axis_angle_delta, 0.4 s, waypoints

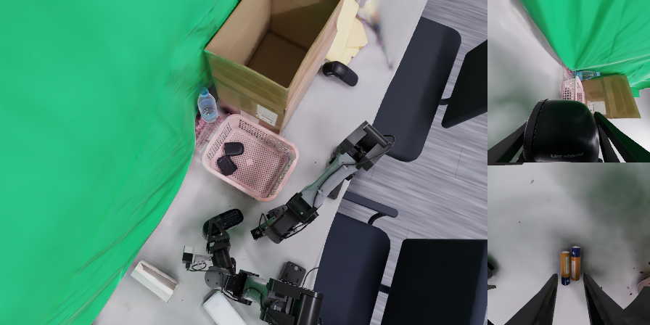R 123 53 23, 20 24 -95, 77 -64 0, 40. L 306 149 104, 69 -69 -22, -1 -31 95, 76. Camera 171 189 1200, 12 -25 -96, -90 -44 0

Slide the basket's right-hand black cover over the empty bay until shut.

right position: -0.2 -2.5 7.5; rotation: -0.25 0.17 -0.95 5.0; gripper: 5.8
left rotation: 0.56 0.73 0.39 0.1; gripper: 3.5
